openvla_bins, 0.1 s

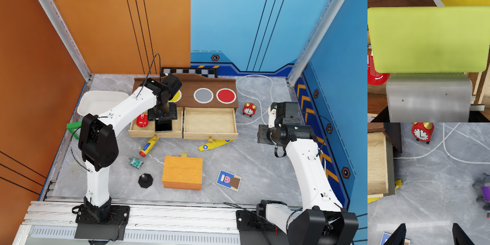R 319 50 828, 6 7 100, 99 9 -7, 57. L -88 -20 928, -4 32 95, 100 -4 5, 75. Camera 905, -2 -54 -84

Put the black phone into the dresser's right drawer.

128 128 128 128 128 128 154 131 128 128 128 135 139 91
